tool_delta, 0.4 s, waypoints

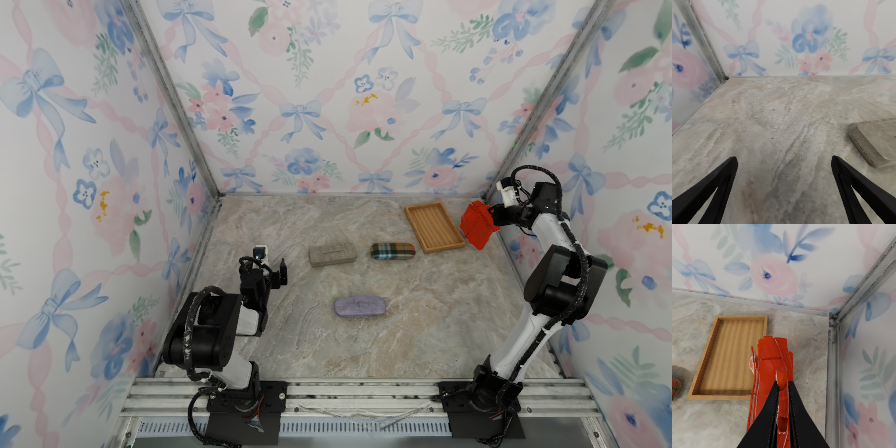R 544 719 652, -17 65 74, 98 1 21, 9. L -211 803 493, -3 31 95, 100 2 2, 93. Camera 875, 1 77 63, 100 -2 0

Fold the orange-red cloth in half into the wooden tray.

R530505551499499500492 L500500500
